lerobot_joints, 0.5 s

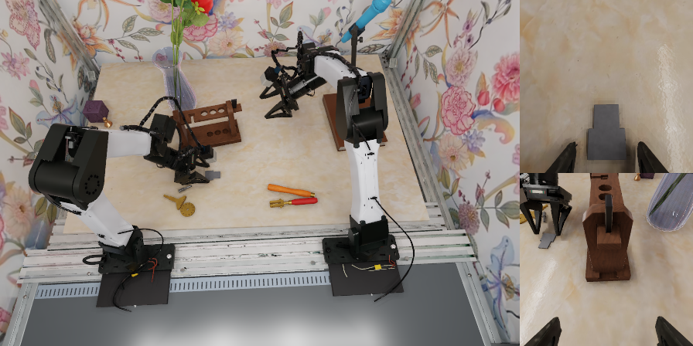R joints 10 135 112 -64 -60 -85, 432 -69 116, -13 85 -51, 99 15 -1, 77. L joints -15 98 43 -23 39 70, 254 129 20, 1 -65 -76, -100 -1 0, 53. Camera -191 -34 829, 47 -1 -88, -4 -100 -1
{"right_j1.pos": 10.5, "right_j2.pos": 135.2, "right_j3.pos": 112.0, "right_j4.pos": -63.6, "right_j5.pos": -60.0, "right_j6.pos": -85.1, "right_grip.pos": 82, "left_j1.pos": -14.8, "left_j2.pos": 98.5, "left_j3.pos": 43.4, "left_j4.pos": -23.4, "left_j5.pos": 39.1, "left_j6.pos": 70.4, "left_grip.pos": 57}

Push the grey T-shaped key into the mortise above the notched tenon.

{"right_j1.pos": 10.5, "right_j2.pos": 135.2, "right_j3.pos": 112.0, "right_j4.pos": -63.6, "right_j5.pos": -60.0, "right_j6.pos": -85.1, "right_grip.pos": 83, "left_j1.pos": -15.0, "left_j2.pos": 99.0, "left_j3.pos": 43.5, "left_j4.pos": -23.2, "left_j5.pos": 38.1, "left_j6.pos": 69.9, "left_grip.pos": 58}
